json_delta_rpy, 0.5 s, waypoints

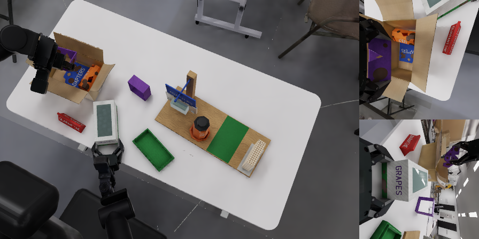R 345 97 13, 79 55 -26, 57 -82 0, 81. L 483 366 177, 19 23 -95, -28 95 17, 88. Camera 188 -314 1340, 27 15 -95, 49 -87 0

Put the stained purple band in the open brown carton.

{"right": {"position": {"x": 0.0, "y": 3.1, "z": -0.8}, "rotation": {"roll": 0.0, "pitch": 0.0, "yaw": 0.2}, "grip": 0.38}, "left": {"position": {"x": 8.3, "y": 23.6, "z": -54.6}, "rotation": {"roll": 2.6, "pitch": -2.3, "yaw": -1.9}, "grip": 0.79}}
